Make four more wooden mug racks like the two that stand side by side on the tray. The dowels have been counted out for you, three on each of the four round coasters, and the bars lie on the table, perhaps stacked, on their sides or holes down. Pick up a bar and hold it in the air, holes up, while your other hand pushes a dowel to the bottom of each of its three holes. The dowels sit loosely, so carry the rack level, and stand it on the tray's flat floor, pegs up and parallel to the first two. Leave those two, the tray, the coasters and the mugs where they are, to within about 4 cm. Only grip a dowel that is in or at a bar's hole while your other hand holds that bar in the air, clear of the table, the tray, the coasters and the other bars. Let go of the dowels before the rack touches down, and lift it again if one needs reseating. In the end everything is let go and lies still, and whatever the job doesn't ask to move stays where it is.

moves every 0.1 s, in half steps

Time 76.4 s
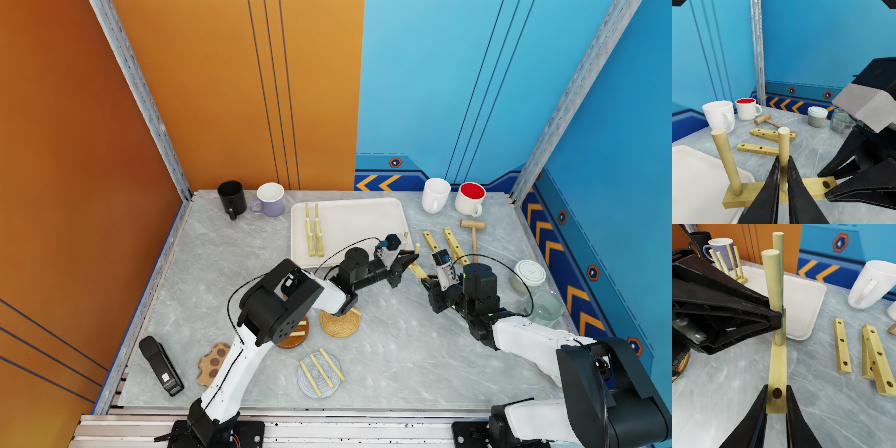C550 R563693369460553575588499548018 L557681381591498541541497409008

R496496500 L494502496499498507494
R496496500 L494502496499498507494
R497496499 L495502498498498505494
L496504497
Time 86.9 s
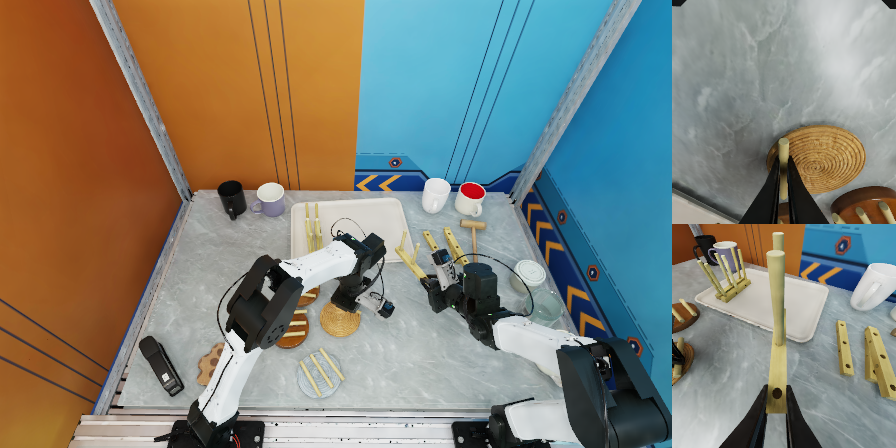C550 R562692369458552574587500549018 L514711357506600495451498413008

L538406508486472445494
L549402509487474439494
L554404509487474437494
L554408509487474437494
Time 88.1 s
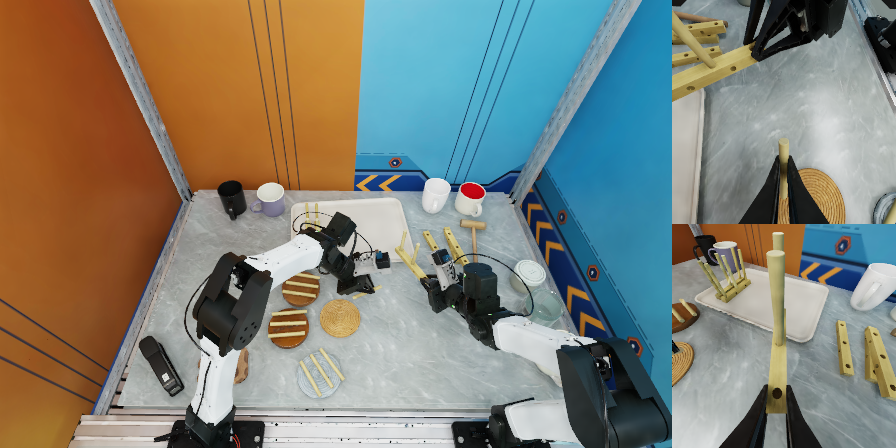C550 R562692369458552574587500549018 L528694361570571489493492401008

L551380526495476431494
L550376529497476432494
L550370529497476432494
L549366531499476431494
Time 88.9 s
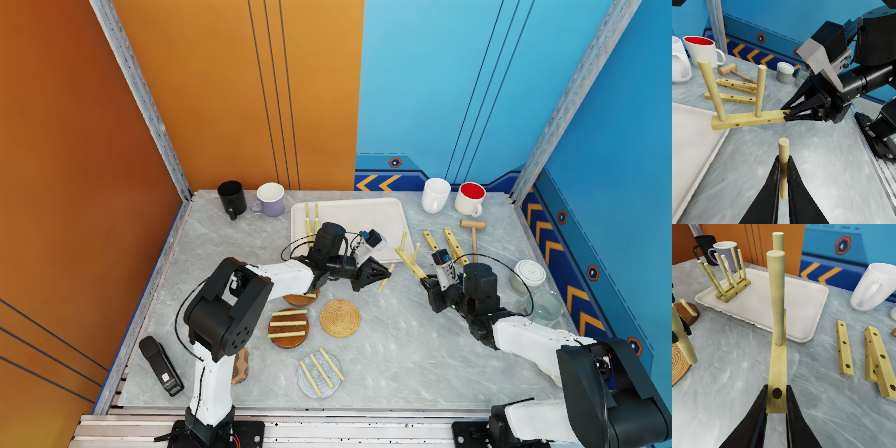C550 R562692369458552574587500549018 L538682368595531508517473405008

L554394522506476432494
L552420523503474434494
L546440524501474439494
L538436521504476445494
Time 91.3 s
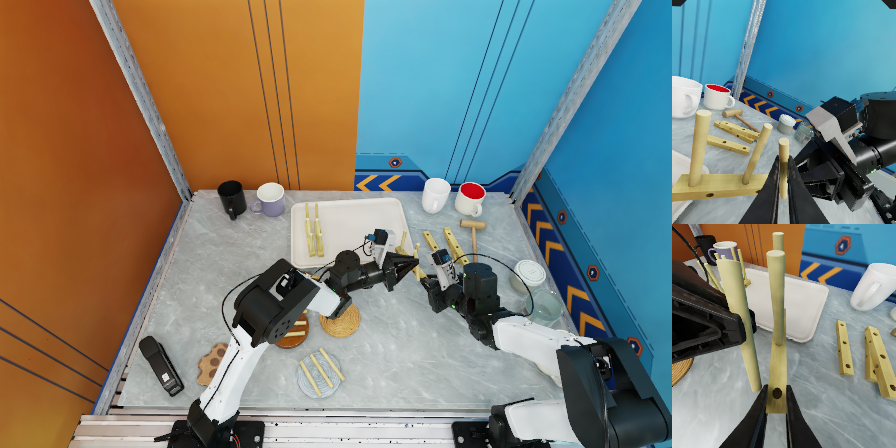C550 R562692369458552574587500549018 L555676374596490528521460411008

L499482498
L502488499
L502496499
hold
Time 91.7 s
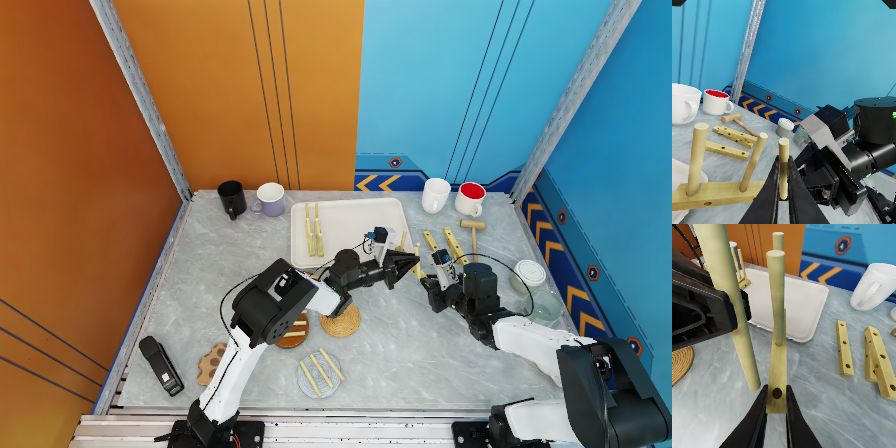C550 R562692369458552574587500549018 L555674373595488527521461410008

L500506500
L500506500
L500506500
L500506500
L500506500
L500506500
L500506500
L500506500
L500506500
L500506500
L508502503499500503494
L514496506498500505494
L525498505
L530500505
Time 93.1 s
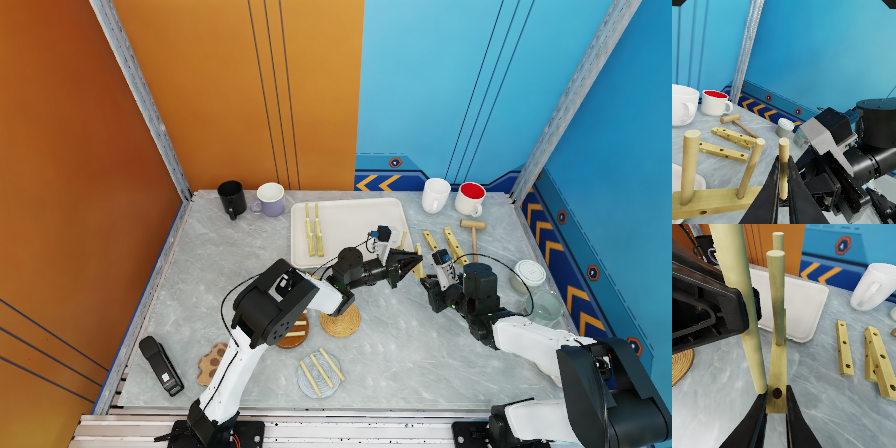C550 R562692369458552574587500549018 L557673374596489527521462410008

L523508497
L516520492
L509530496496500504494
L504534500496500504494
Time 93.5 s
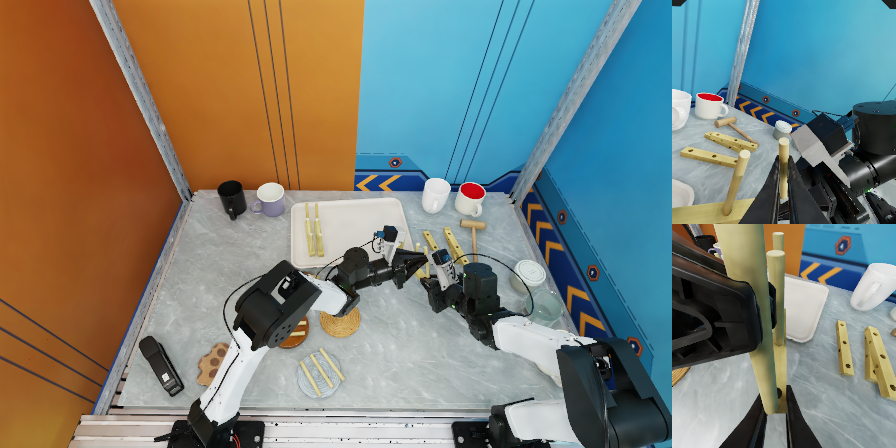C550 R562692369458552574587500549018 L560671372596488526520463409008

L502540504496500504494
L500546504496498504494
L500554504496498504494
L500560504
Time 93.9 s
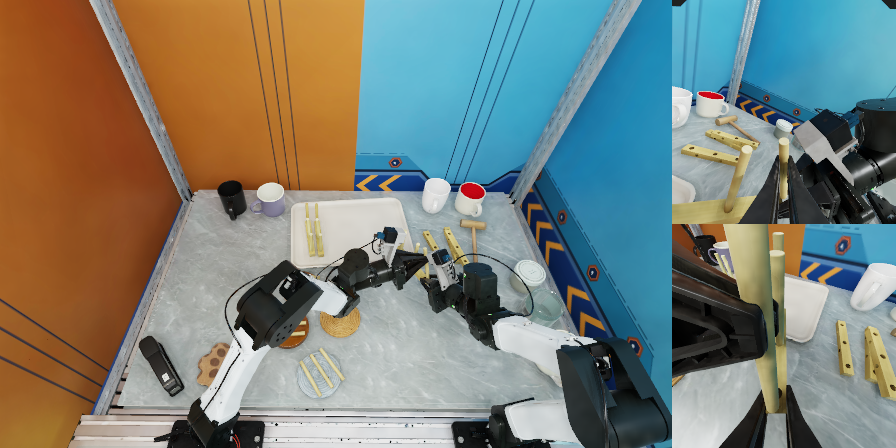C550 R562692369458552574587500549018 L560673373596489527521462410008

L501556502
L501552502
L500540500
L500534500
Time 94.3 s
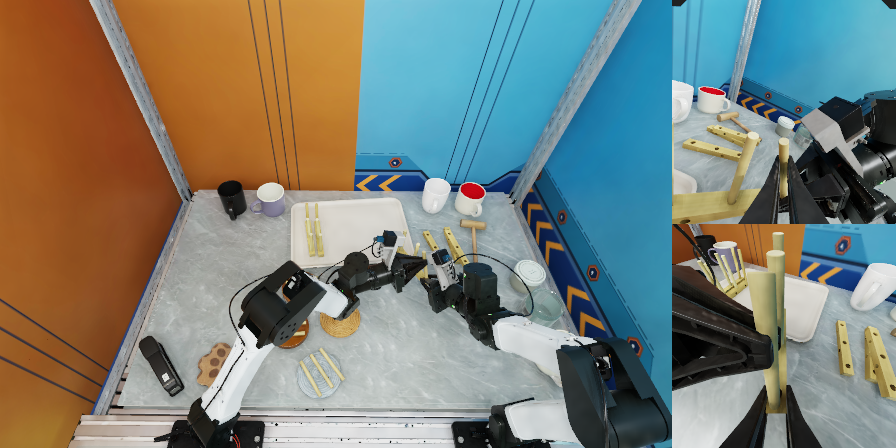C550 R562692369458552574587500549018 L560676373596489527521462410008

L499532503
L500532504
L498532505
L497530508
L496530509
L494530510
L494530510
L495530512
L493530513
L491528513
L493528513500502504494
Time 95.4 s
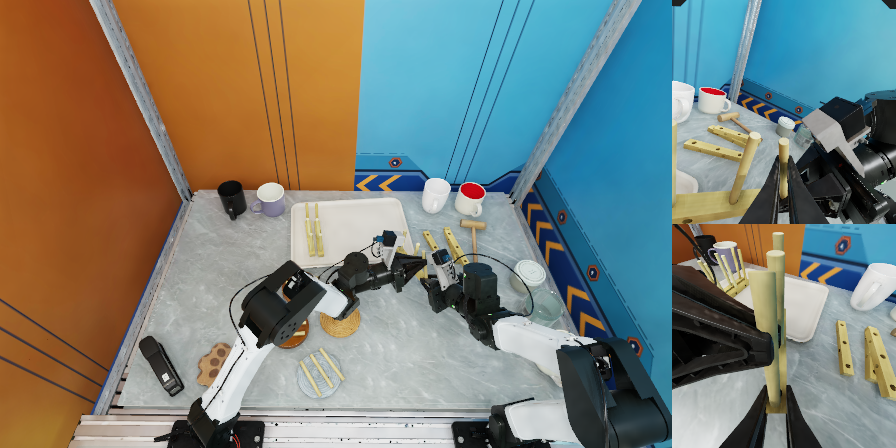C550 R562692369458552574587500549018 L560677373595489528522462410008

L496526509504502507494
L501526502513502513494
L504524496521500519494
L509522491527500522494
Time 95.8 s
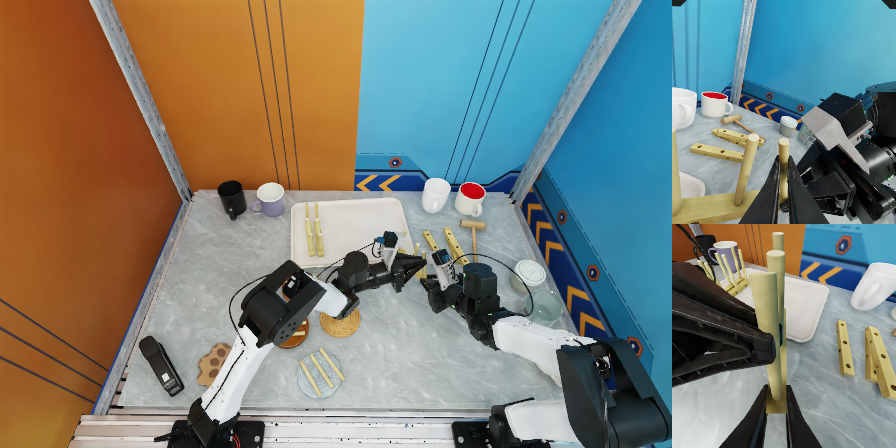C550 R562693369458552574587500549018 L560677373596490527523471407008

L510520488527500522494
L507514492521500519494
L505512493521498519494
L506510490521498519494
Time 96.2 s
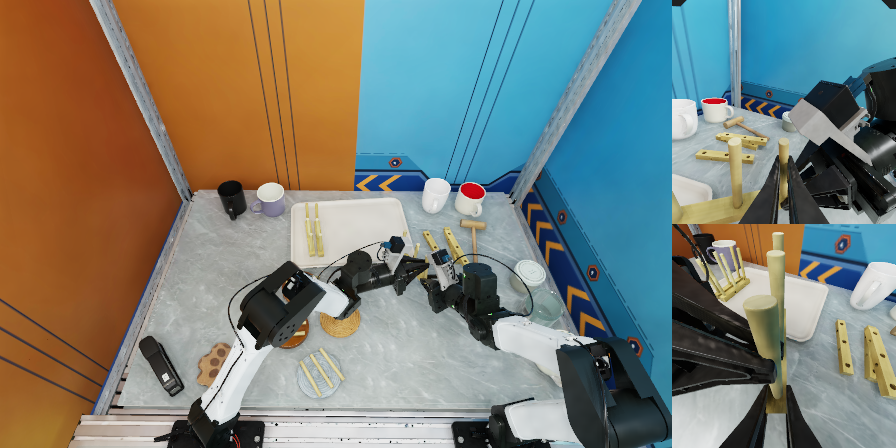C550 R562693369459553574587499549018 L561678371597494525524485404008

L505510493518498518494
L503508492515498517494
L503506492514498515494
L502508495511498513494
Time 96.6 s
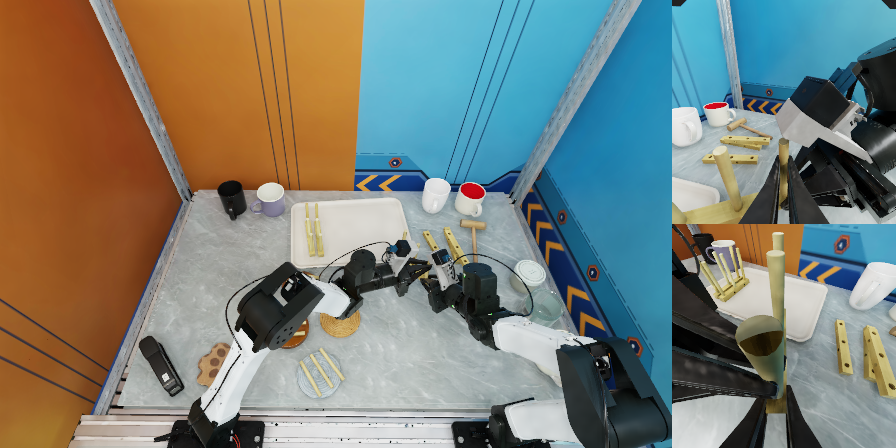C550 R563693369459552575587499549018 L562678370597498525525495403008

L498508496506498508494
L497508499501500506494
L496508500
L496508500
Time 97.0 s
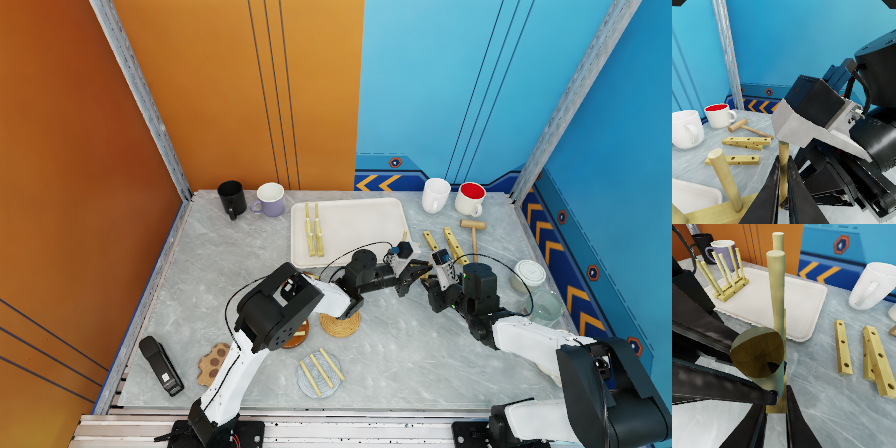C550 R563693369459552575587499548018 L563678370597499525525498403008

L496508500
L496508500
L496508500
L497508499
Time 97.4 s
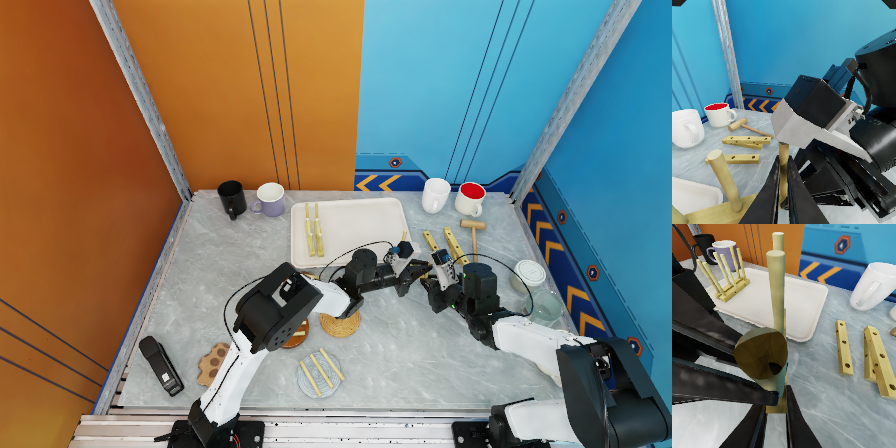C550 R562693369459552574587499549018 L563678370597500525525498403008

L499508498
L499508498
L499506498
L499508498
L500506500
L500506500
L500506500
L500506500
L500506500
L500506500
L500506500
L500506500
L500506500
L500506500
L500506500
L500506500
L500504500500498500522
L500504500500498500522
L500504500500500500517
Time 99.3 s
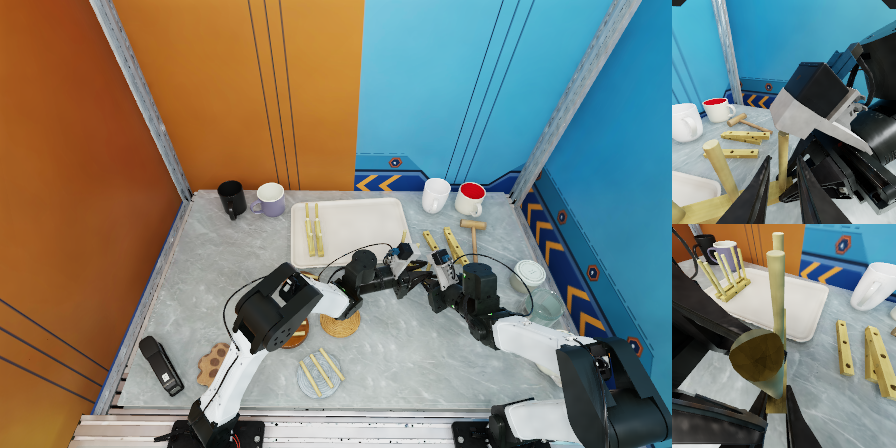C550 R562693369458552574587499549018 L562680369597503525525496403028

L502488504
L502484504506500495500
L504484503506500495500
L490484494506502499500
L475484486507504501500
R498500501 L457486472510510511500
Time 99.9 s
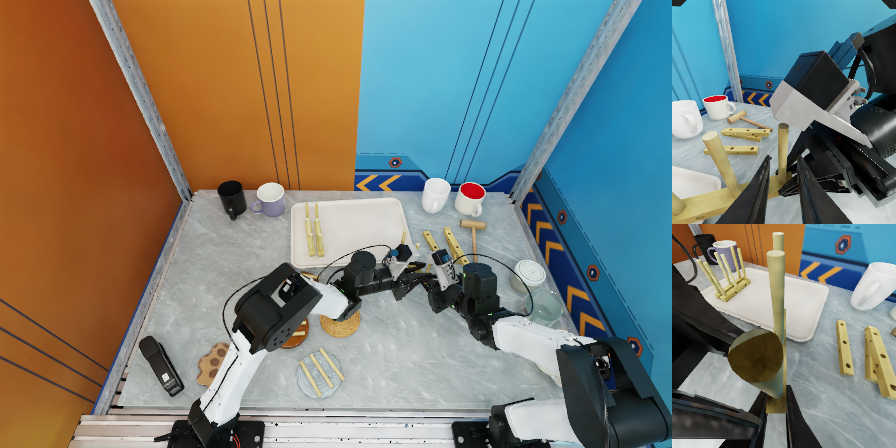C550 R562693369458552574587499549018 L561681369597504526526496403028

R496500502 L444478463513516518500
R494500505 L435474454518524527500
R492502506 L430476450521528534500
R485504510500502500490 L428494445520530539500
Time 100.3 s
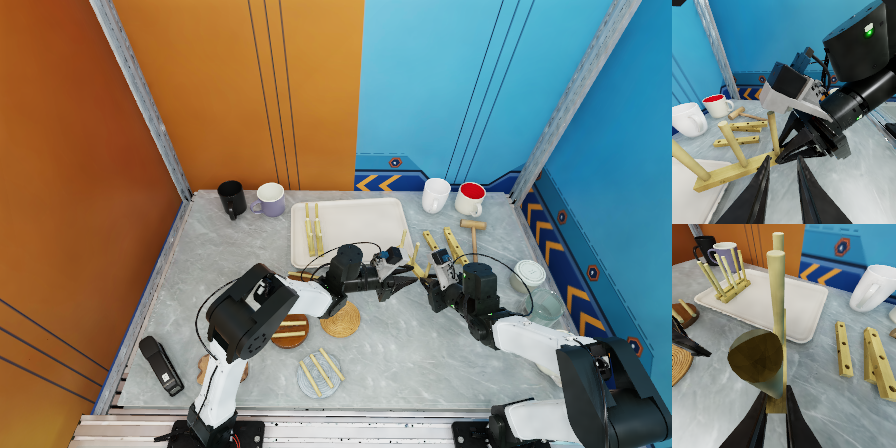C550 R562692370458552575587499549018 L551677363597514518517507402028

R481506512 L428514436518532545500
R475510517498504501490 L427536429515534548500
R477512521496506502490 L424546424514534551500
R471512526496508502490 L420550421512534550500
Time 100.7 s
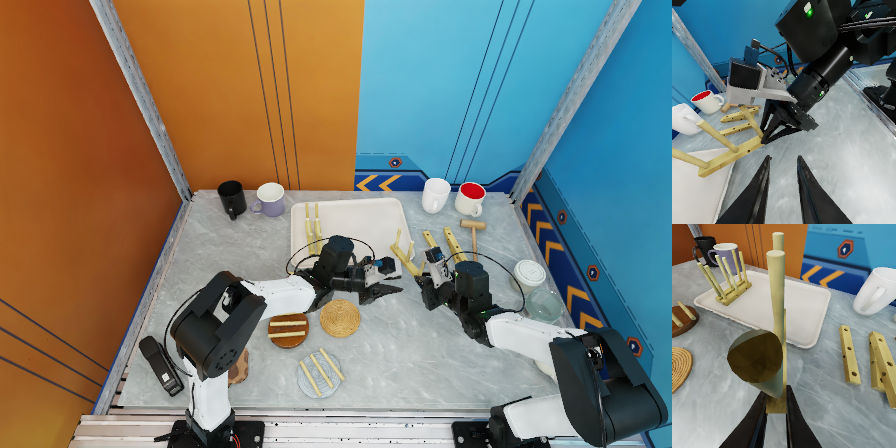C550 R558693372459551575587499549018 L541679355594533508502519402028

R466512530498510501490 L418550420512534550500
R461512533498512501490 L417548419512536550500
R458514537498514501490 L414548418512536550500
R459514538498516501490 L414542418511534548500
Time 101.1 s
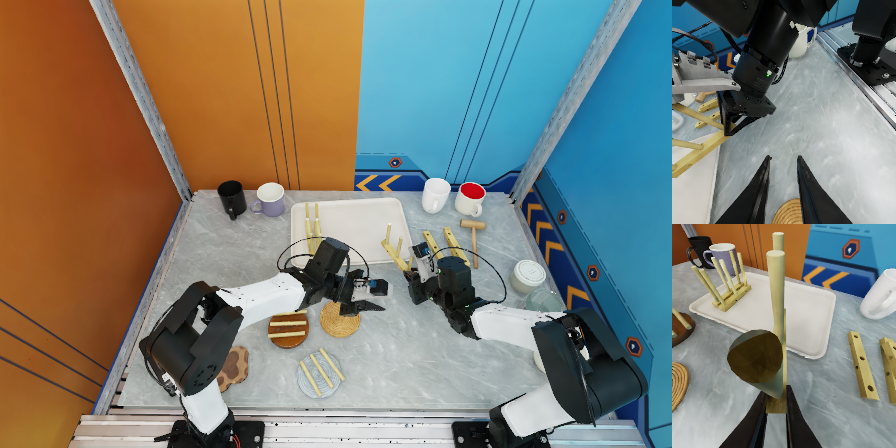C550 R551693376461552576589498546018 L531685345584554498482524405028

R460516540499516503490 L412534423513532547500
R462516539498516501490 L412530428514532546500
R462518539498516501490 L412530428515532548500
R459516538498516501490 L414530427515532548500
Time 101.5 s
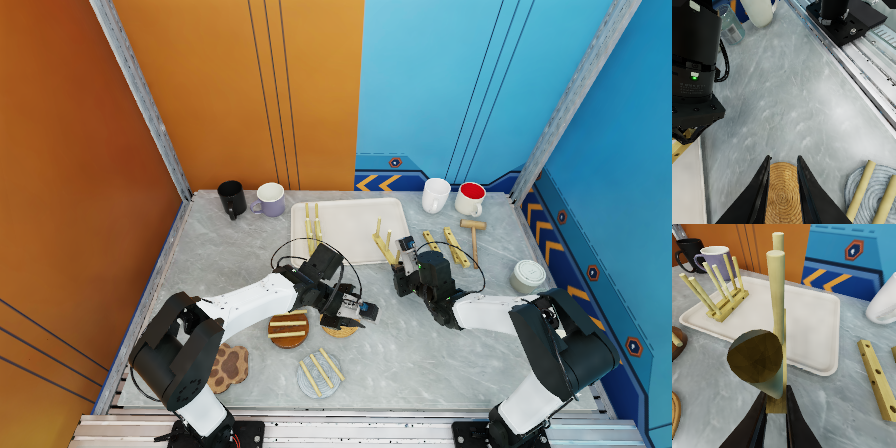C550 R544694382465551579591499541018 L519689337570571492464526411028

R461518538496516502490 L413528425515532548500
R460522536496516502490 L414528422513532549500
R460526536496518500490 L409532420512532550500
R459530534495516498490 L407536421511530553500
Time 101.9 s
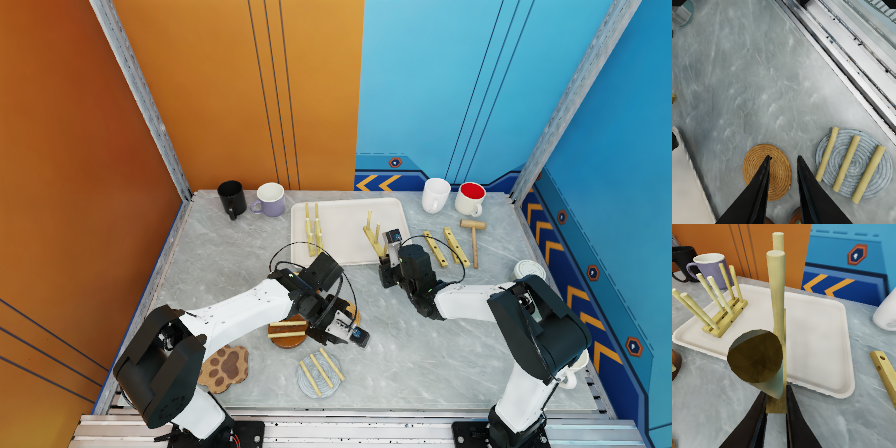C550 R536694388469549581593500536018 L510693328552585492446525420028

R461530533495516498490 L406538424511530553500
R464534531492516497490 L411536430511530553500
R465538529492516497490 L414534436511528553500
R464542527491516496490 L419532445511528553500
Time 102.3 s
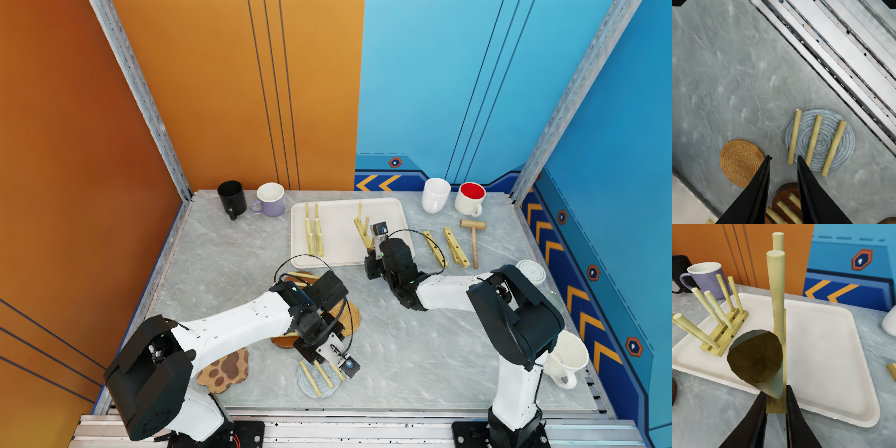C550 R528694395472548583595501531018 L501697320530595494430518431028

R463544525490516494490 L421532450513528552500
R466544526490516494490 L423532454513526552500
R466544526490516494490 L424530455513526552500
R466546526490516494490 L436520467507518541500
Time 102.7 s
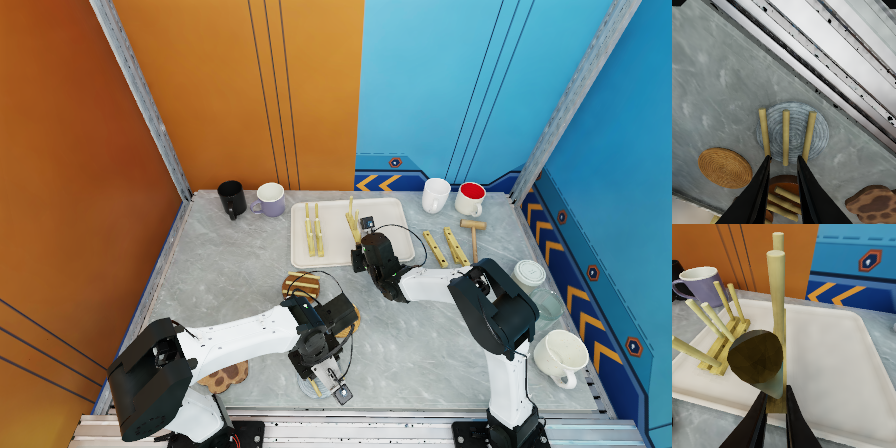C550 R522695400476547585596501527018 L495701314512599499419509442028

R465550524490516494490 L449512479503508528500
R465552524489516492490 L460508487498502519500
R466554521487516493490 L463506485495502516500
R470556520489516492490 L467506483494502514500
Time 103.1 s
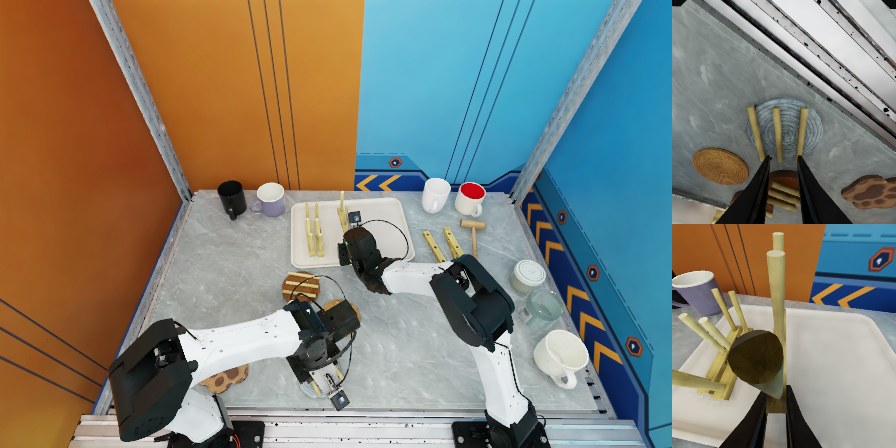C550 R513696406480547586598502521018 L492702314504600503417505445028

R474558515489514492490 L469506482491502513500
R486558507489512492490 L474504484492502511500
R491560504488510490490 L482502487495500507500
R495556503489510492490 L489502492
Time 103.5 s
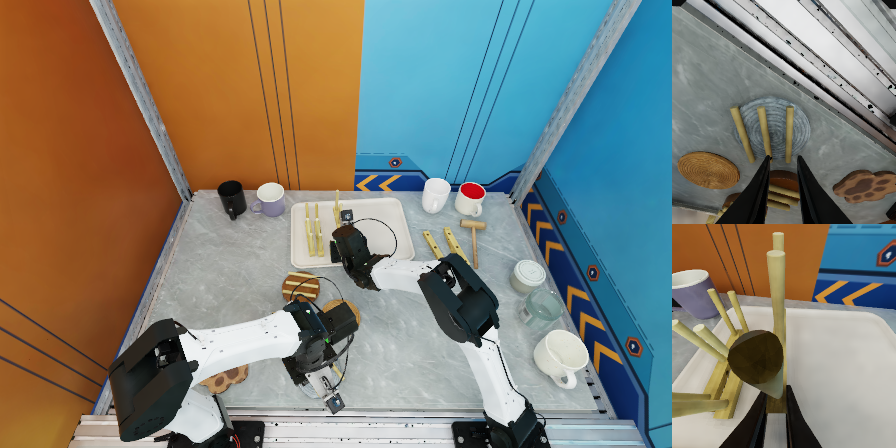C550 R509699409483548586598503518018 L490703312500600501416500446028

R492552502491508491490 L496502496
R494550496491506491490
R496550496491506491490 L504498500
R494550496491506491490 L504498500
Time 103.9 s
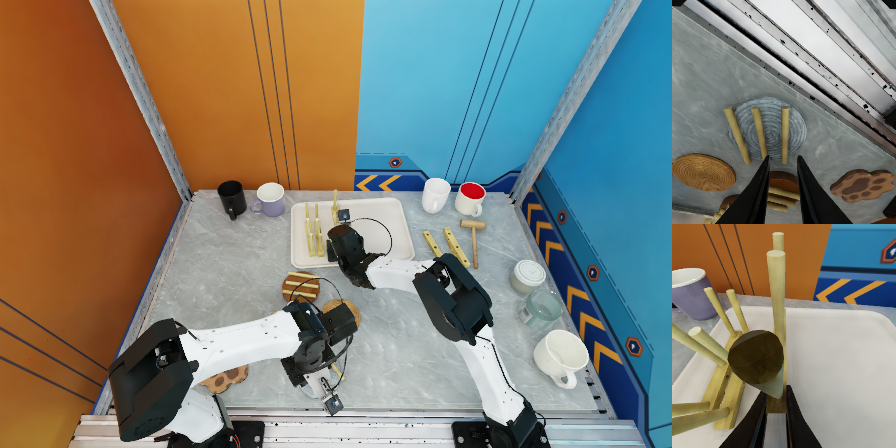C550 R507700411485548586599502516018 L488703312499600500416499446028

R493552499491506491490 L504498500
R496552496491506491490 L503498501
R498554492491506491490
R502550490491504491490
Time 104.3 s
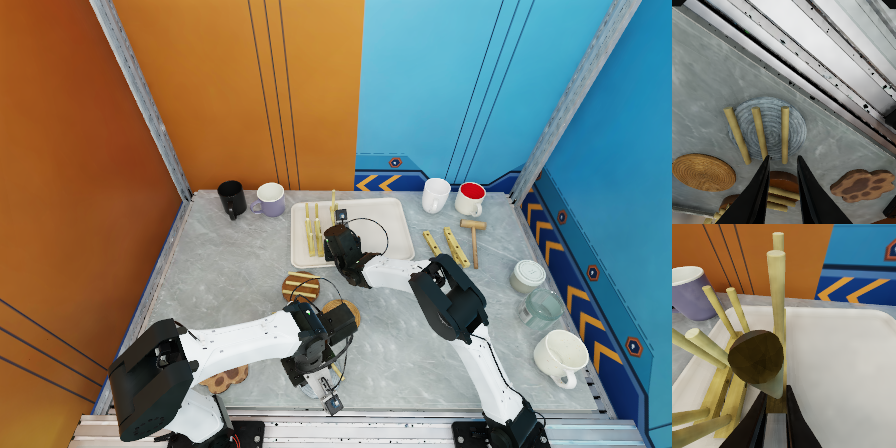C550 R505701412486548586599502515018 L488703312499600500416499446028

R504548489492504493490
R504544491492504493490
R504542491494504492490
R504542491494504492490
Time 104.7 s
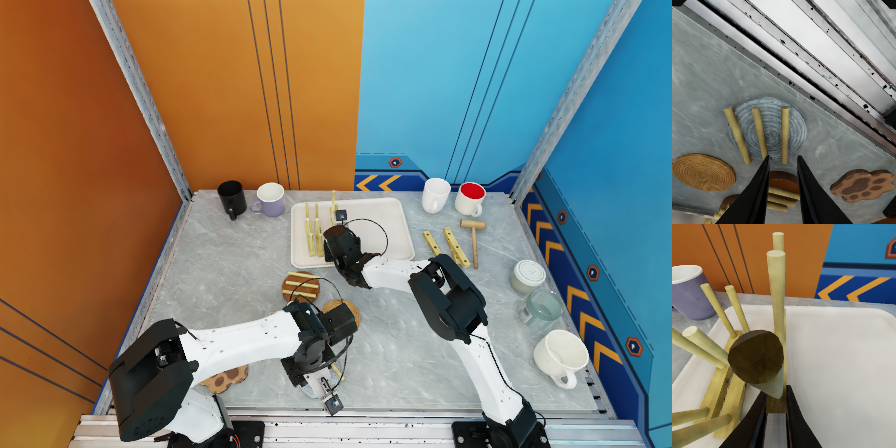C550 R506702412487549586599502514018 L488703312499600500416499446028

R504542491494504492490
R503538492494502492490
R502526495495502494490
R501508497
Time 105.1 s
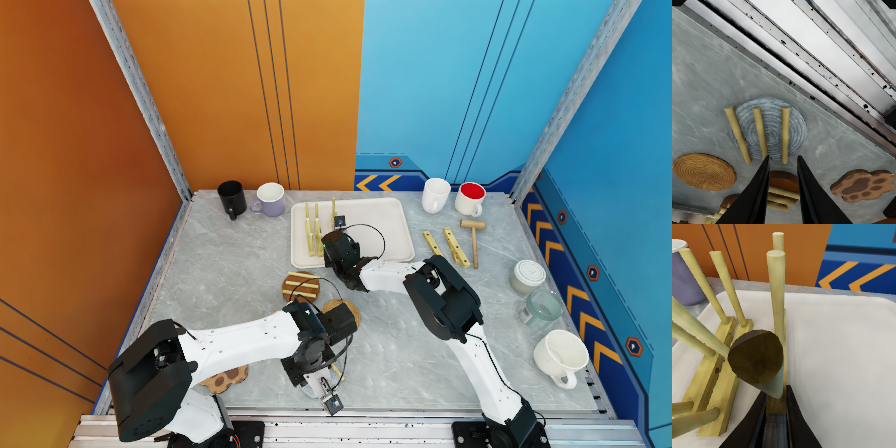C550 R506708410489552585599499513018 L489703312499600500416499446028

R501496502
R501494502
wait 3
R500506500
R500514500
R500520500
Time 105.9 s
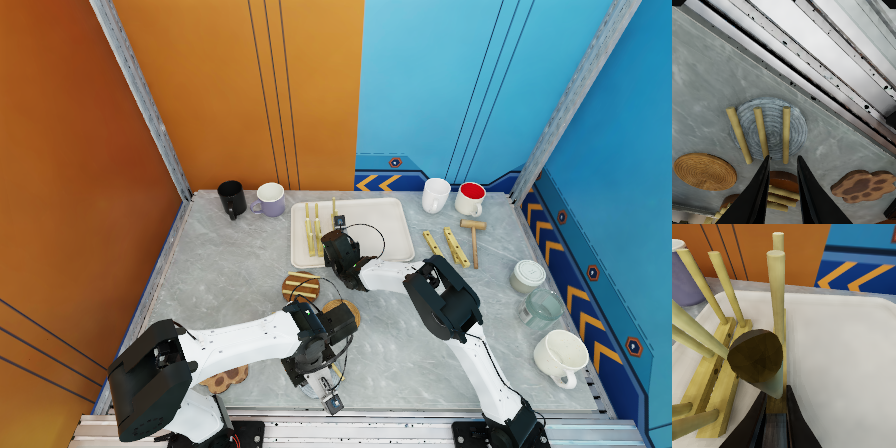C550 R506707410490552585599499513018 L489703312499600500416499445028

R500518500
R500522500
R500524500
R500526500
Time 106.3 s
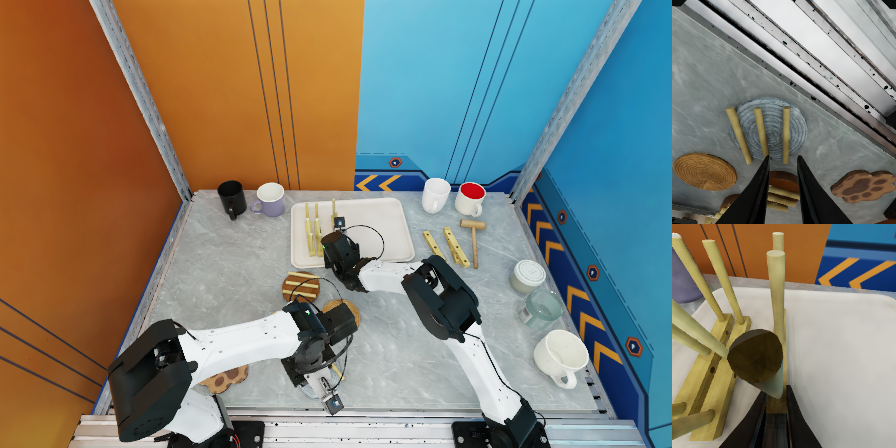C550 R506709410490552585599499513018 L489703312499600500416499445028

R500528500
R500524500
R501520497
R503518496
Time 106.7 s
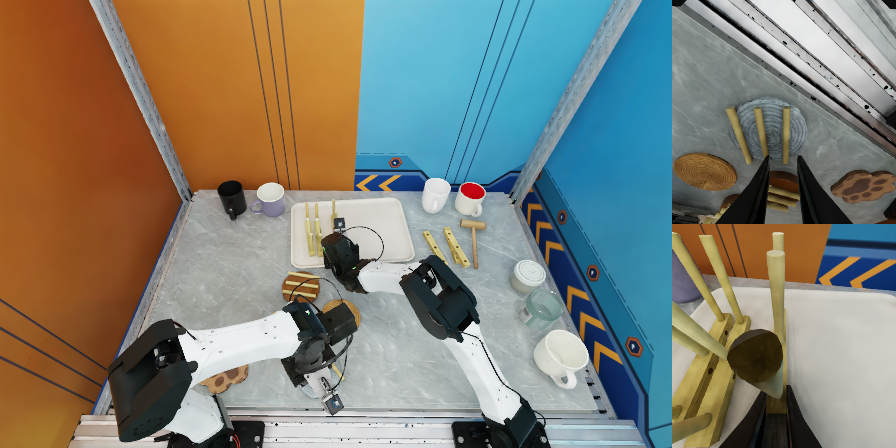C550 R506710411490551585599499512018 L489703312499600500416499445028

R503520496
R503520496
R503520496
R503520496
R504520494
